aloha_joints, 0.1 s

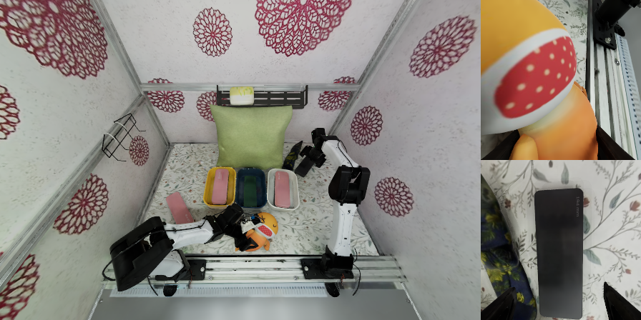R joints -5 134 123 -60 5 38, 531 -368 83, 31 -14 -94, -67 -73 -11, 85. L joints -52 83 28 6 35 6, 110 -3 42, -15 -76 -63, -92 -12 37, 62. Camera -56 58 793, 64 -1 -77, -1 -100 0
[-0.906, 1.453, 0.494, 0.108, 0.611, 0.110, 0.72, -0.088, 2.346, 2.142, -1.049, 0.092, 0.659, 0.99]

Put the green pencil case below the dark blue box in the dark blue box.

[-0.912, 1.500, 0.460, 0.260, 0.608, 0.089, 0.68, -0.088, 2.339, 2.141, -1.049, 0.094, 0.660, 1.00]
